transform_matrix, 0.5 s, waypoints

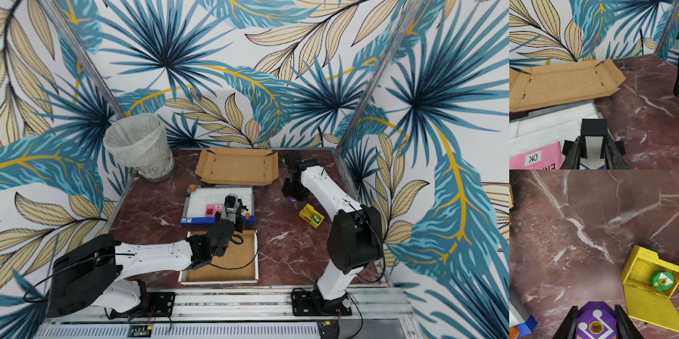R 361 -241 114, 18 -8 -98, -39 -92 1, 34. L 296 -10 161, 92 -29 -25, -30 -95 0, 20. Camera -38 -64 798, 62 -1 -78, -1 -100 1
right matrix: 0.902 -0.394 0.176 0.361 -0.385 -0.919 -0.085 -0.241 0.195 0.009 -0.981 0.114; gripper: 0.034
left matrix: 0.238 -0.302 0.923 0.296 -0.074 -0.953 -0.292 -0.010 0.968 0.001 -0.250 0.161; gripper: 0.020

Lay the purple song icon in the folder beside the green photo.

right matrix: 0.721 -0.677 0.147 0.333 -0.662 -0.736 -0.142 -0.300 0.204 0.005 -0.979 0.091; gripper: 0.029
left matrix: 0.245 -0.301 0.922 0.296 -0.085 -0.954 -0.289 -0.009 0.966 -0.008 -0.259 0.157; gripper: 0.014
